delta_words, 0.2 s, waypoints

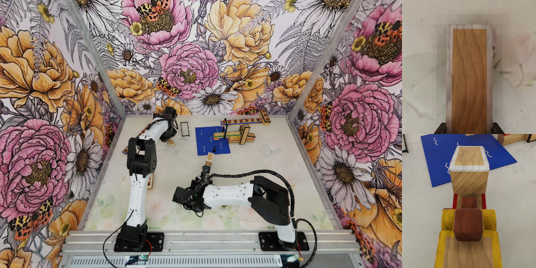R 26 784 378, 18 49 85, 97 6 -24, 31. L -202 826 658, -20 93 31, 76 -5 64, 31. Camera 866, 1 77 64, 100 -1 0

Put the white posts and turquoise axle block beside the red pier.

R left 20 up 65 near 33 tipaway 4 cw 1 tipleft 9 close 31 L right 51 up 64 near 67 tipnear 6 ccw 6 tipright 19 close 31
